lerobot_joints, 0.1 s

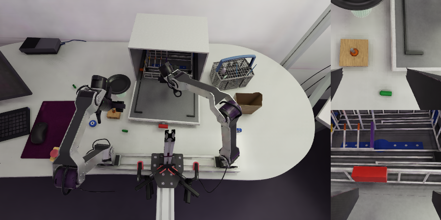R joints 42 115 87 -26 31 35, 437 -32 157, 72 -6 -69, -7 -100 1, 79. L joints -4 58 55 -64 1 -2, 222 269 194, 38 -3 -92, -8 -100 0, 73. Camera -188 14 920, 48 0 -88, 2 -100 1
{"right_j1.pos": 41.8, "right_j2.pos": 114.5, "right_j3.pos": 87.2, "right_j4.pos": -26.0, "right_j5.pos": 30.8, "right_j6.pos": 35.3, "right_grip.pos": 88, "left_j1.pos": -4.2, "left_j2.pos": 58.3, "left_j3.pos": 54.5, "left_j4.pos": -64.5, "left_j5.pos": 0.7, "left_j6.pos": -1.7, "left_grip.pos": 81}

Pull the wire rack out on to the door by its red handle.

{"right_j1.pos": 42.0, "right_j2.pos": 119.4, "right_j3.pos": 94.9, "right_j4.pos": -31.0, "right_j5.pos": 29.8, "right_j6.pos": 36.4, "right_grip.pos": 88, "left_j1.pos": -4.2, "left_j2.pos": 58.3, "left_j3.pos": 54.6, "left_j4.pos": -64.5, "left_j5.pos": 0.7, "left_j6.pos": -1.7, "left_grip.pos": 83}
